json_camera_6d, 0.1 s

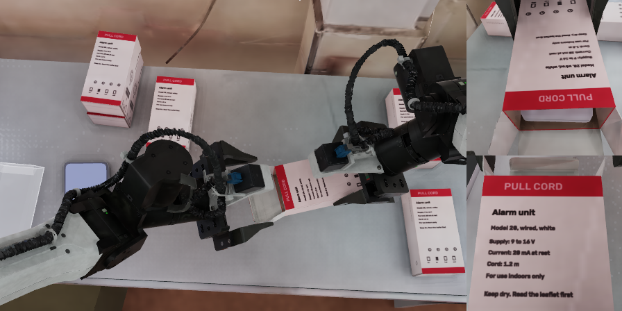R 149 35 714, -62 38 69, -22 -92 31, 65. L 33 53 705, 85 -6 52, 21 95 -24, 94. Camera 801, 0 -32 -95
{"right": {"position": [0.149, 0.035, 0.714], "rotation": [-0.757, -0.043, -0.653, -0.218, -0.924, 0.313], "gripper": 0.065}, "left": {"position": [0.033, 0.053, 0.705], "rotation": [0.479, -0.316, -0.819, 0.215, 0.947, -0.240], "gripper": 0.094}}

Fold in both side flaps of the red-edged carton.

{"right": {"position": [0.149, 0.035, 0.714], "rotation": [-0.757, -0.044, -0.652, -0.217, -0.924, 0.314], "gripper": 0.062}, "left": {"position": [0.042, 0.057, 0.708], "rotation": [0.494, -0.320, -0.808, 0.197, 0.947, -0.255], "gripper": 0.094}}
